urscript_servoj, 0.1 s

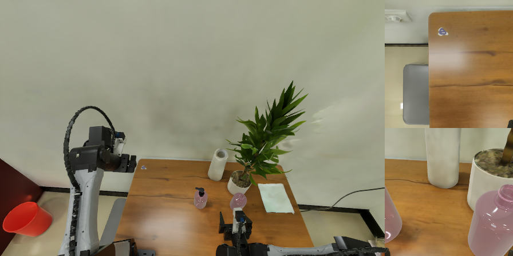R joints 87 72 29 -25 69 66, 166 -108 123, 94 10 -33, 10 -99 0, 89. L joints 12 78 98 -84 5 10, 276 355 303, 45 0 -89, 1 -100 1, 93. Camera -57 74 890, 69 1 -72, 5 -100 3
servoj([1.5211, 1.2490, 0.5032, -0.4304, 1.1994, 1.1513]) # right
rq_move(12) # right
servoj([0.2111, 1.3552, 1.7162, -1.4724, 0.0931, 0.1790]) # left
rq_move(0) # left

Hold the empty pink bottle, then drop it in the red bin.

servoj([1.5359, 1.3918, 0.5575, -0.2382, 1.2742, 1.0937]) # right
rq_move(14) # right
